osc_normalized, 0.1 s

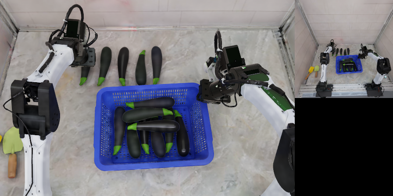R 377 -173 100, 19 37 -91, -4 93 37, 13. L 581 251 23, 41 1 -91, -1 100 1, 39. Camera 0 7 883, 43 0 -90, -1 -100 0

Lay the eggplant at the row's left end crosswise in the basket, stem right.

[0.000, 0.000, 0.000, 0.000, 0.000, 0.000, 0.85, -0.003, 0.000, 0.050, 0.000, 0.000, 0.000, 0.30]
